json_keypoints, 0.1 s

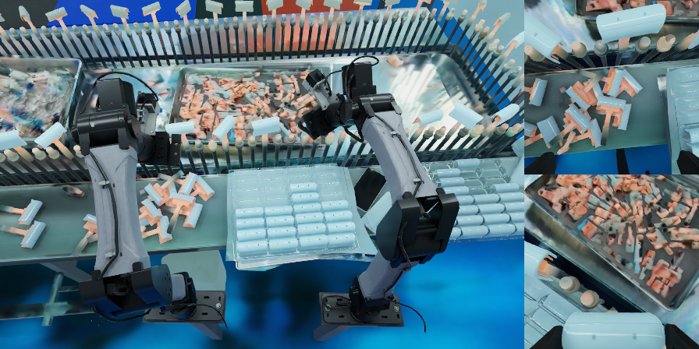R 435 -99 269, 54 44 -72, 63 -77 0, 77. L 279 273 315, 47 -2 -89, 0 -100 2, 92. Camera -142 28 907, 53 1 -85, 2 -100 0
{"right": {"points": [370.4, -152.1, 355.0, 404.1, -61.4, 269.1, 465.4, -136.2, 268.7]}, "left": {"points": [222.8, 274.9, 421.0, 278.6, 217.0, 315.8, 278.7, 329.0, 313.9]}}

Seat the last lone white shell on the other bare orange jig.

{"right": {"points": [370.4, -152.0, 355.0, 405.5, -63.0, 269.1, 464.1, -134.6, 268.7]}, "left": {"points": [222.7, 274.8, 421.0, 278.5, 216.9, 315.8, 278.6, 328.9, 313.9]}}
